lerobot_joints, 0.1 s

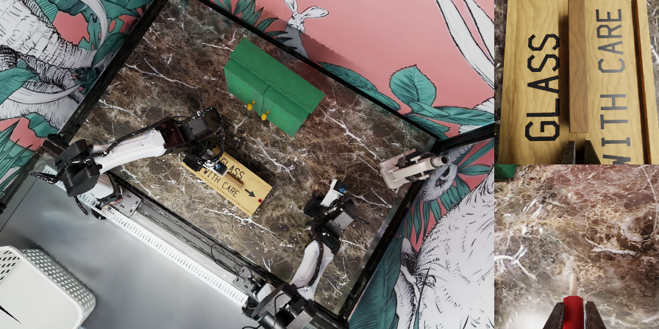R joints -9 89 45 -14 -27 -5, 360 -287 64, 53 36 -77, 15 -93 -32, 15. L joints -30 97 64 -41 28 60, 260 56 84, -5 -54 -84, -100 9 1, 8. Camera 203 -116 1229, 10 7 -99, 53 -85 0
{"right_j1.pos": -8.9, "right_j2.pos": 89.4, "right_j3.pos": 45.4, "right_j4.pos": -14.5, "right_j5.pos": -26.8, "right_j6.pos": -5.1, "right_grip.pos": 16, "left_j1.pos": -30.1, "left_j2.pos": 96.9, "left_j3.pos": 63.5, "left_j4.pos": -40.5, "left_j5.pos": 28.0, "left_j6.pos": 60.0, "left_grip.pos": 9}

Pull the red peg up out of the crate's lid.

{"right_j1.pos": -13.8, "right_j2.pos": 95.9, "right_j3.pos": 42.8, "right_j4.pos": 6.8, "right_j5.pos": -39.2, "right_j6.pos": -19.7, "right_grip.pos": 0, "left_j1.pos": -30.1, "left_j2.pos": 96.8, "left_j3.pos": 63.9, "left_j4.pos": -41.1, "left_j5.pos": 27.1, "left_j6.pos": 59.7, "left_grip.pos": 9}
